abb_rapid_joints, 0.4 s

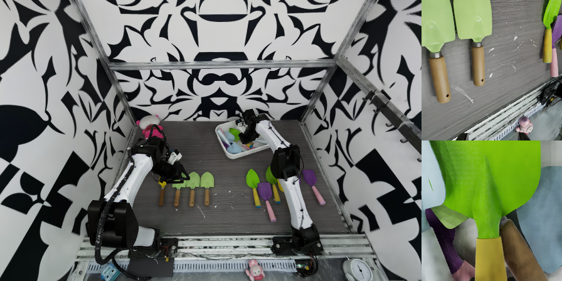R joints 17 149 142 -68 0 -13, 539 -147 48, 24 8 -97, 48 -88 4, 23. L joints -5 81 67 -72 39 -6, 236 177 172, -1 -63 -77, 0 -77 63, 38. Camera -120 64 884, 63 -1 -78, -1 -100 0
T_ROB_R: MoveAbsJ [16.7,149.0,142.2,-68.0,-0.3,-13.0], vmax, fine, tool0;
T_ROB_R: g_MoveTo 22.6;
T_ROB_L: MoveAbsJ [-5.5,81.3,67.0,-71.7,39.5,-6.1], vmax, fine, tool0;
T_ROB_L: g_MoveTo 37.7;

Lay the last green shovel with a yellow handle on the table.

T_ROB_R: MoveAbsJ [15.7,142.4,144.8,-76.7,2.7,-1.9], vmax, fine, tool0;
T_ROB_R: g_MoveTo 0.0;
T_ROB_L: g_MoveTo 38.0;
